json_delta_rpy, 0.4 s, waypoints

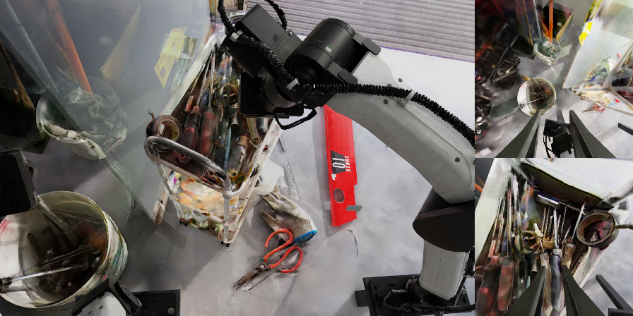R 334 27 535, 42 12 -90, 0 -99 -13, 25. L 176 374 628, 57 11 -81, 18 -98 -1, 41. Camera 0 106 1044, 41 -6 -91, -6 -100 4

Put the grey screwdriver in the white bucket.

{"right": {"position": {"x": -5.3, "y": -2.0, "z": -11.7}, "rotation": {"roll": -1.5, "pitch": 2.0, "yaw": 0.4}, "grip": 0.10}, "left": {"position": {"x": -38.2, "y": -61.8, "z": -7.2}, "rotation": {"roll": -1.3, "pitch": -4.4, "yaw": -5.1}}}
